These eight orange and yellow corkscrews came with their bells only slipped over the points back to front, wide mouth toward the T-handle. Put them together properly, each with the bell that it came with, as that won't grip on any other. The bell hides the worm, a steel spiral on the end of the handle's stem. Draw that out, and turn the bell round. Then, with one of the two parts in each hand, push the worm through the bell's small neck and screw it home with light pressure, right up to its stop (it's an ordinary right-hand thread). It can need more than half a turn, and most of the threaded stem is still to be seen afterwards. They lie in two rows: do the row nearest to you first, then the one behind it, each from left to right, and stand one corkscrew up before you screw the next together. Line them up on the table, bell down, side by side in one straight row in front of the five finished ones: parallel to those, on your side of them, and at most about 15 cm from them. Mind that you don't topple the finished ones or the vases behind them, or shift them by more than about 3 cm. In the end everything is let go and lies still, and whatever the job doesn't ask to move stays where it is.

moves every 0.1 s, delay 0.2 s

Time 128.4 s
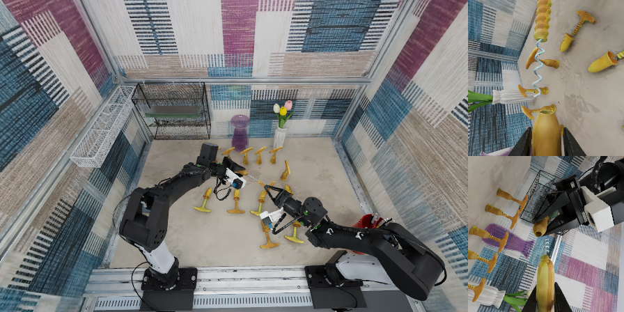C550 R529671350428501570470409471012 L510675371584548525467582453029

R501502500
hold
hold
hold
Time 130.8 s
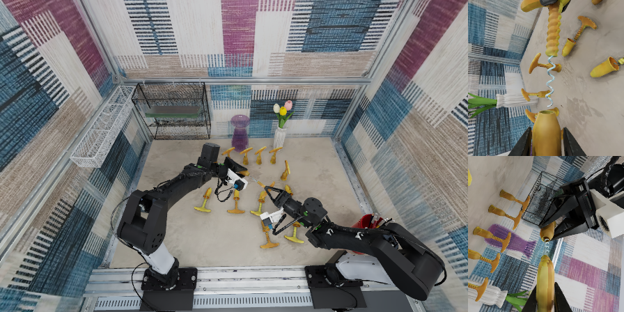C550 R529672350428502570470409472012 L511674369584549525466582454029

L503500498
L505500496500502499490
L506499495
L506498495
L507498495500502499490
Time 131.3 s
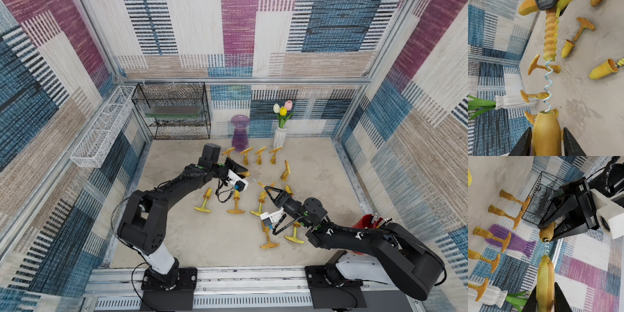C550 R529672350428502570470409472012 L512674368584549524466582454029

L507497496
L508497496501503499490
L510496494501504499490
L511496493501504498490
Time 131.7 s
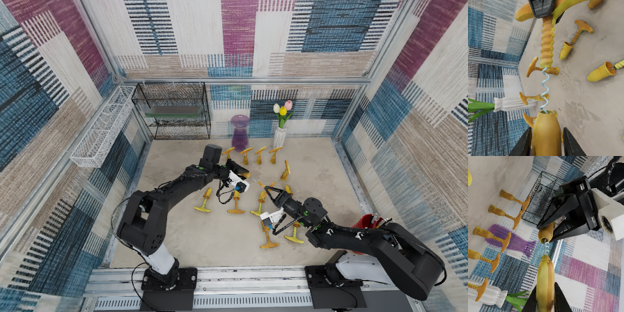C550 R529672350428502570470409472012 L513675367583550524465581454029

L513496491500505498490
L500500500500500500490
hold
hold
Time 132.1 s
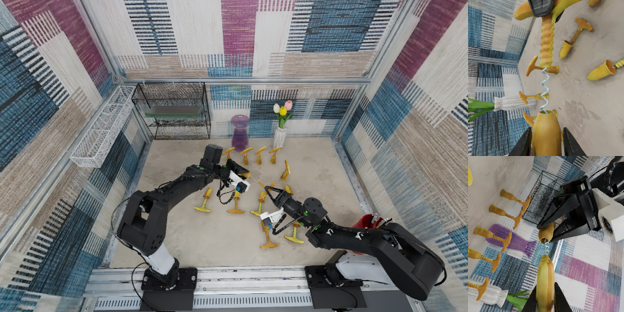C550 R529672350429502570470409472012 L513675367583550525464581454029

hold
L498499502500500500490
L496497504500499500490
L494497507500498500490
L492496509
L494495508
L495494508
L497493507
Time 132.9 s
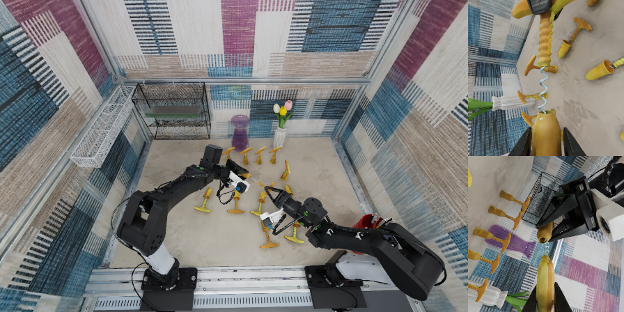C550 R529672349428502569470409472012 L512675367582551525464580453029

L498493507
L499492507
L499493506
L500496503
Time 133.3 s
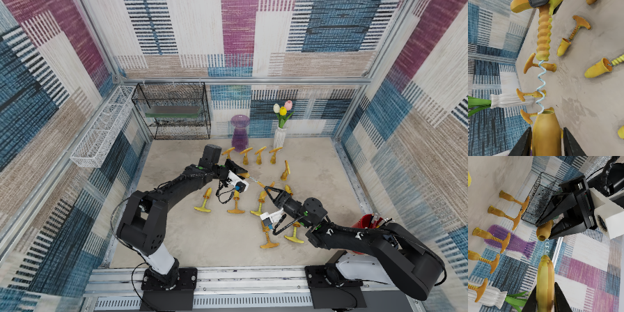C550 R529672349428502569470409472012 L511675368582551526465580452029

hold
hold
hold
hold
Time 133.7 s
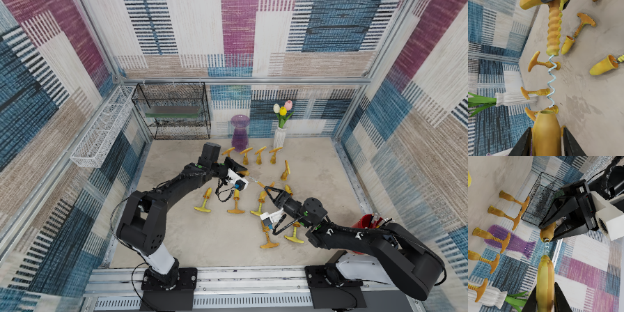C550 R529672349428502569470409472012 L511674369582550526465581454029

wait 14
L500501500499500499490
hold
L500502500498501498490
L500501499498502497490
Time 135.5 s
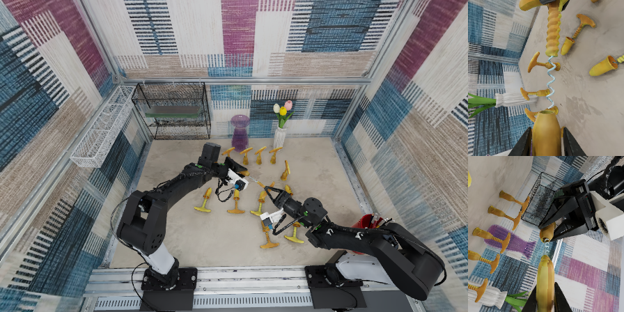C550 R529672349428502569470409472012 L511674369583550526465581453029

L500500499499502498490
hold
L501499499
hold
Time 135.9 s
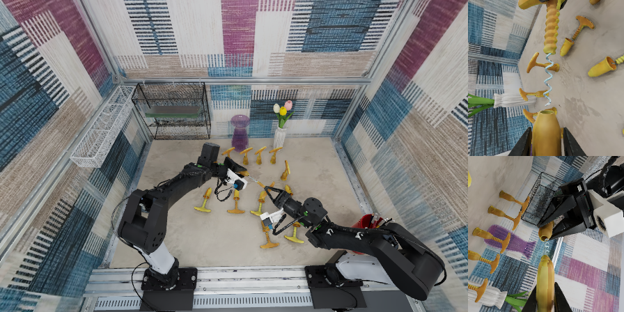C550 R529672349428502569470409472012 L511674369583550524466581452029

hold
hold
hold
hold
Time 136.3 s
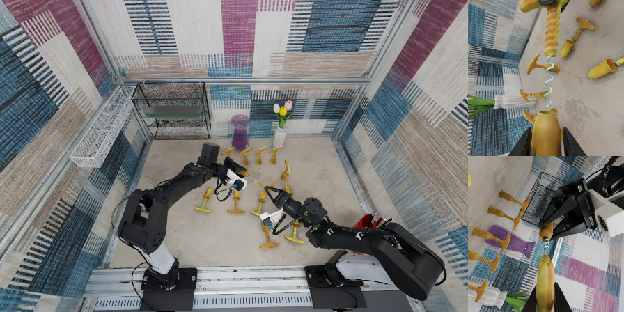C550 R529672349428502569470409472012 L511674369584549523466581452029

L500500500
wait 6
L503500498
L505500496500501500490
L506500495
L506500495499502500490
L509500493
L509500492
L510500491499503500490
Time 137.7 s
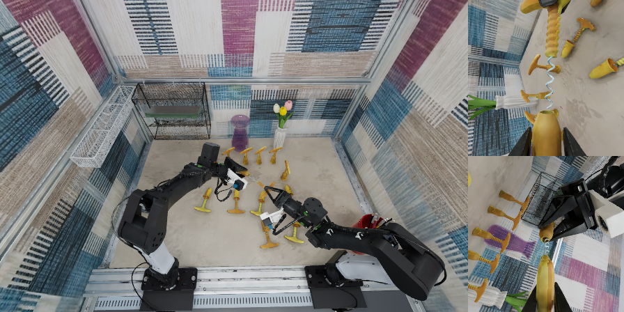C550 R529671349428502569470409472012 L512674369584549523466582453029

L509500492
L509500492
L509500492499503500490
L509500492
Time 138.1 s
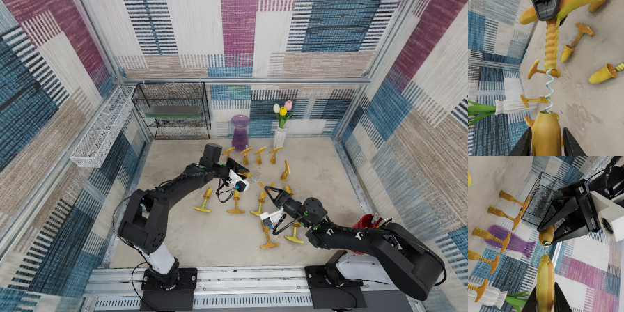C550 R529672349428502569470409472012 L514674367585549521465582454029

L508500492
L509500491499503500490
L510500491
L509500492
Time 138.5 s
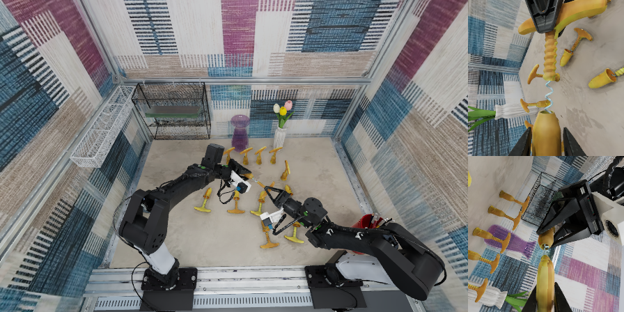C550 R529672349428502569470409472012 L516674365585549519464582455029

L509500491499503500490
L509500492
L508500492
L509500491499503500490
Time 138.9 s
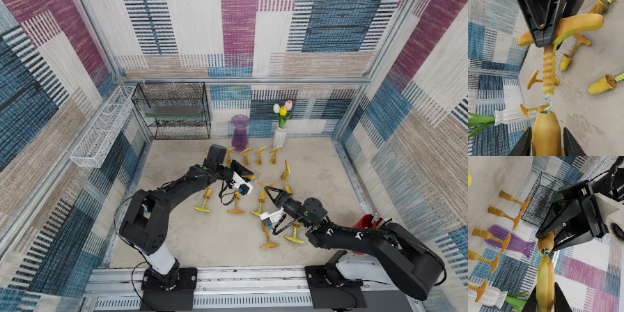C550 R529672349428502569470409472012 L518674363586549517463582456029

L509500491
L508500492
L509500491499503500490
L508500491
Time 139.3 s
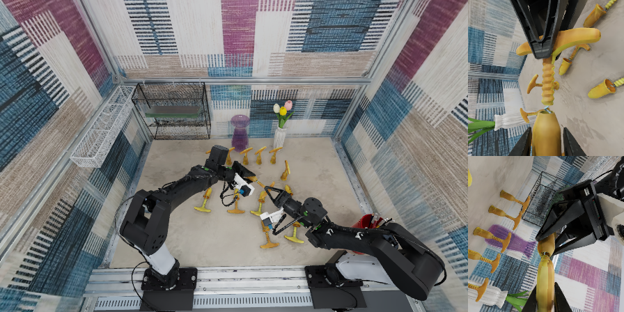C550 R529672350428502570470409472012 L520674361586548515462582457029

L508500491
L509501491499503500490
L511500489499503500490
L512500487499504500490
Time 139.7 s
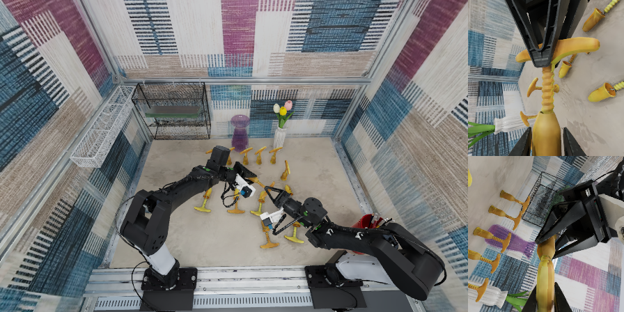C550 R529672350428502570470409472012 L520674361586548515461582457029

L500500500500500500490
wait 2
L502500498
R499499499496500504490 L505500495500502500490
R499499499492500507490 L508500492500503500490
R500499500482500517490 L509500491500503500490
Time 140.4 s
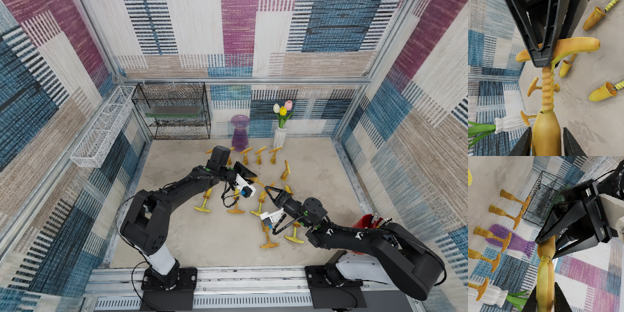C550 R529672350428502570470408473012 L521674361586548515461582458029

R500500500474500525490 L511500489500504500490
R500499500467500531490 L510500489500504500490
R500499500464500535490 L509500490500503500490
R500499500462500536490 L508500491499503500490
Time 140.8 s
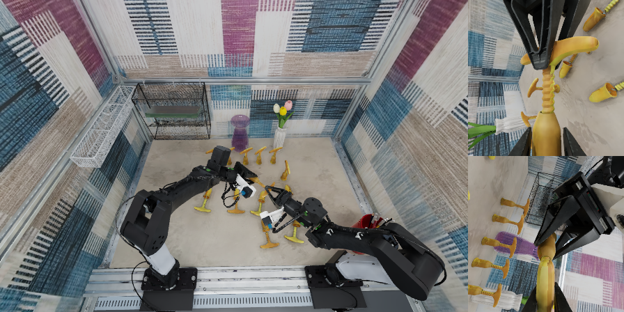C550 R529672350429502570489401492012 L521674361586548515461582458029

R500499500461500537490 L508500491
R500499500461500538490 L507500491499503500490
R500499500461500538490 L507500491499503500490
R500498499461500539490 L507500491499503500490
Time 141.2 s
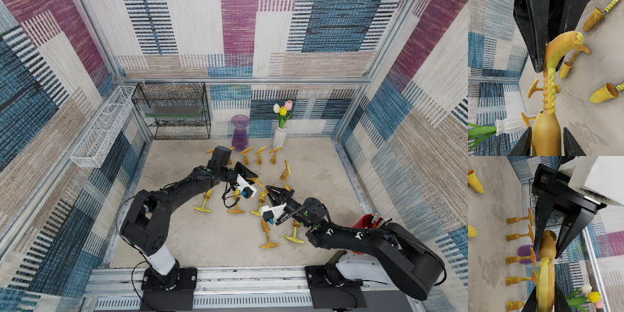C550 R530671350429502570523406526012 L521674361586549515461582459029

R500498500461500539490 L507500491499503500490
R500498499460500539490 L506500491499503500490
R500499500460500539490 L507500491499503499490
R500499500460500540490 L506500491499503499490
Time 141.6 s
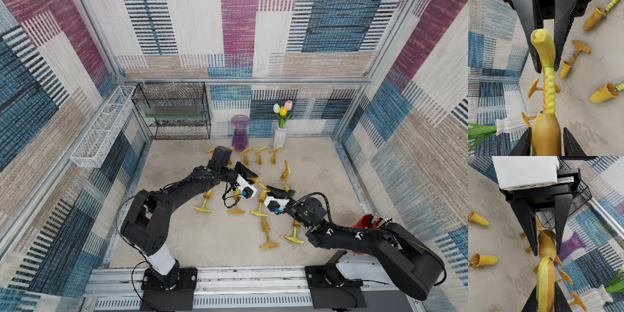C550 R530671351429502571553435555012 L521674361586549515461582459029

R500499500460500540490 L506500491499503499490
R500498500460500540490 L506500491499503499490
R500500500500500500490 L500500500500500500490
R500500500500500500490 L500500500500500500490
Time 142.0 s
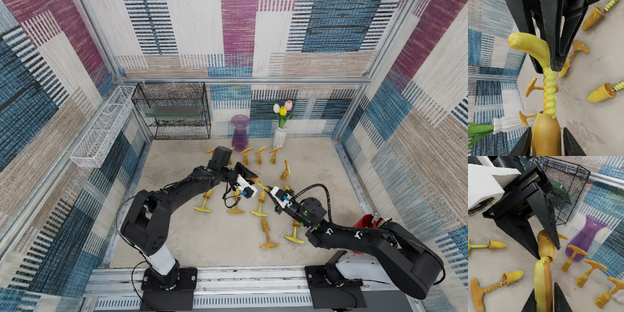C550 R530673350428503570567474570012 L521675360584552515460579454029

R501498501503501498490 L501498501
R501498501 L501498500
R501498501 L501498500
R501498501501501501508 L507491498497504491490
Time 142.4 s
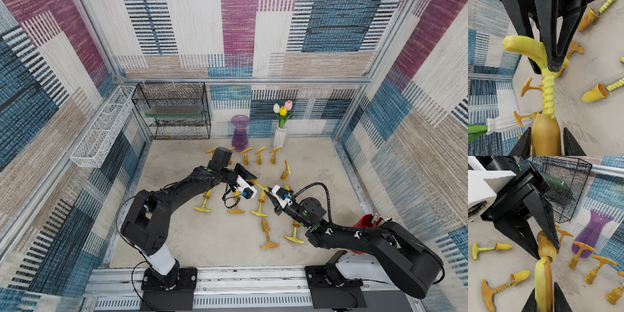C550 R530673350428504569566475570012 L521676360584552514459579454029

L512484496494507484490
R500498501 L513488497487511474490
L513491497480514467490
R498499498 L508503496477512470490
R497498497 L504512495479510476490
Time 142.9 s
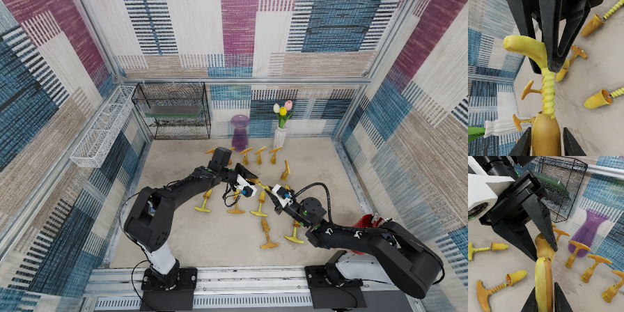C550 R531673352431504572569474568013 L522678361590542507467578447029

R497497496500497502500 L501504495486506484490
R497496496500497502500 L499498497492504490490
R497495497501498502490 L497494498496502495490
R498496497 L496494499498501496490
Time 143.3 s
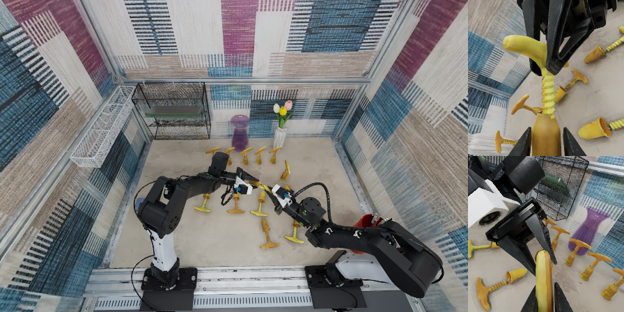C550 R530674351430505571568474569013 L524682360597526494477573436029

R498497497 L496495499498501497490
R498497498 L496495499498501497490
R498498498 L496496499498501497490
R498498497 L497496499498500497516
R498498498 L497496499498500497516
R498498498 L496496499498500497515
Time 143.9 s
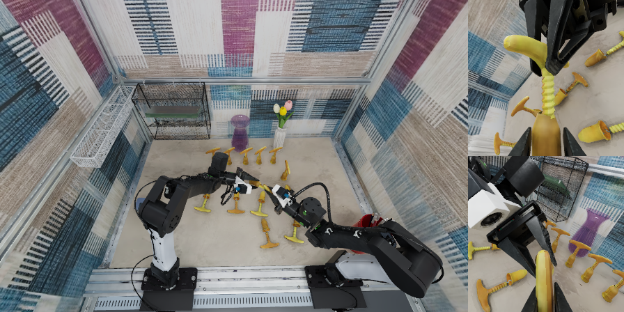C550 R530673351430504571568474569012 L524682360597525494477573436030

R499499498 L494501504
L493503507499496502500
L495503507500496502500
L495503507500497502500
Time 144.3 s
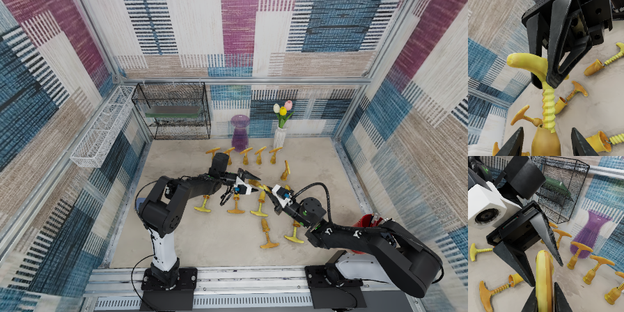C550 R530673351429503570567475570012 L525680357597520489477573435044

R502512500495501497490 L477499509496493504500
R503523500489502494490 L459496509491490505500
R510535503477506491490 L460492508485483506500
R516542505466510488490 L471488504481479505500
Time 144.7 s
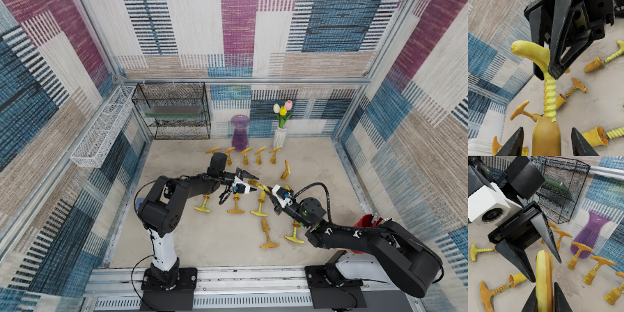C550 R530673351429504570567475570012 L522681359597522492479570432044

R525538510457518487490 L482487500473472502500
R533539513449524486490 L485488500467466498500
R542542515443531483490 L482484501463460490500
R549545515438536480490 L480477504463455483500
